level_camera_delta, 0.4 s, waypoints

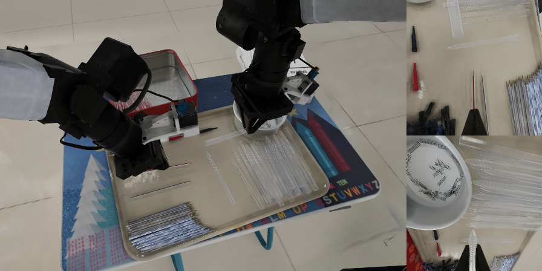R 101 411 358, -7 100 -4, 39 -1 -92, 9. L -60 440 289, 49 87 11, 25 -2 -97, 2. Camera 497, 2 78 63, 100 -3 0

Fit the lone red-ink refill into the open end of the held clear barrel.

R500500500500500500497 L501462501500479502498
